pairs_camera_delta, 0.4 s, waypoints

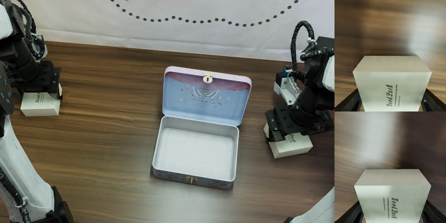R 272 50 744, 0 49 87, 98 -17 10, 78. L -302 -39 792, 0 49 87, 100 -3 2, 78. Camera 708, 0 -49 -87

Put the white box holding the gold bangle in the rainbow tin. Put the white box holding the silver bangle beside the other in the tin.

R: position x=+1 y=-8 z=-16 rotation rx=-0.1 ry=-0.2 rz=-0.2 grip=-2 | L: position x=+22 y=-8 z=-43 rotation rx=-0.3 ry=+4.5 rz=+8.0 grip=-2
